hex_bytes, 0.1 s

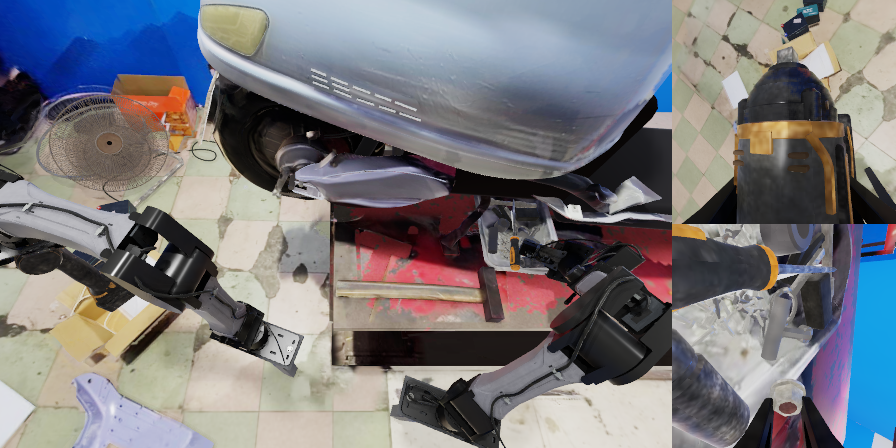R 570 756 372, 18 61 77, 22 -79 57, 22. L -573 551 275, -50 85 16, 75 34 57, 65. Camera 812, 0 86 51, 100 0 0

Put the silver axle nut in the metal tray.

8067FF7F980380B7F3FFF8008008007F98057FABCE
